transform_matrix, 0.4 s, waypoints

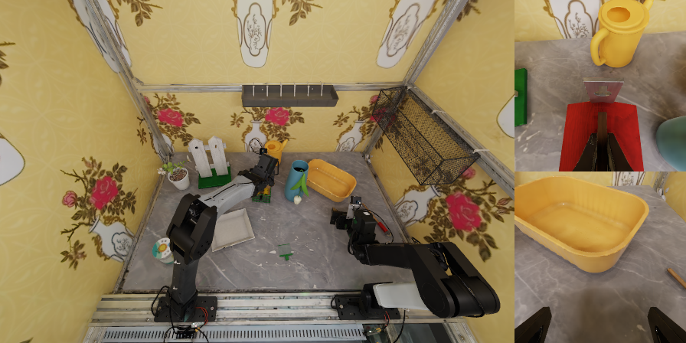R 337 -317 53, 87 -12 -48, -13 -99 2, 88. L 484 35 140, 74 -9 -67, -12 -99 0, 8. Camera -59 61 802, 64 0 -77, -1 -100 -1
right matrix: 0.475 -0.127 0.871 0.337 -0.046 -0.992 -0.119 -0.317 0.879 0.016 -0.477 0.053; gripper: 0.088
left matrix: 0.660 -0.119 0.741 0.484 -0.080 -0.993 -0.089 0.035 0.747 0.000 -0.665 0.140; gripper: 0.008

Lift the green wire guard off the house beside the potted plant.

right matrix: 0.475 -0.127 0.871 0.337 -0.046 -0.992 -0.120 -0.317 0.879 0.016 -0.477 0.053
left matrix: 0.654 -0.218 0.724 0.482 -0.152 -0.976 -0.156 0.035 0.741 -0.008 -0.672 0.175; gripper: 0.000
